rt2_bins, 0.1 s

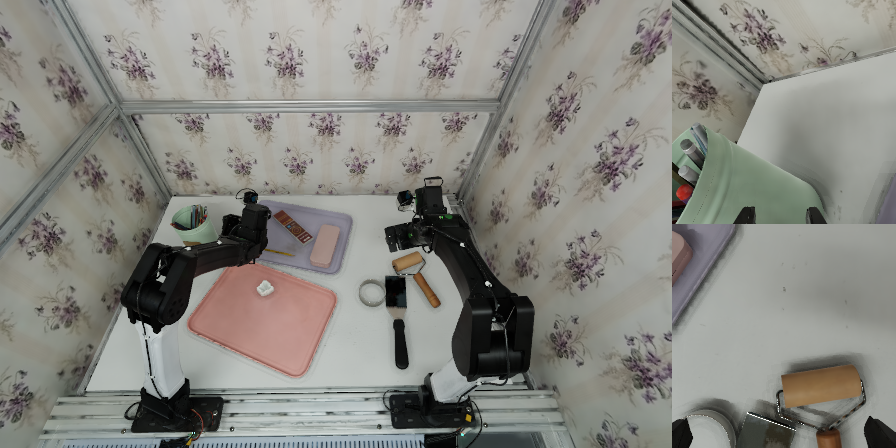R 404 -267 186, 55 14 -82, 25 -97 1, 84. L 510 256 144, 73 62 -30, 32 -69 -65, 22. Camera -138 -63 878, 65 -2 -76, -2 -100 1

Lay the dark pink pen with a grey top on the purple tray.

0 128 128 128 128 128 128 14 124 132 129 124 118 135 192
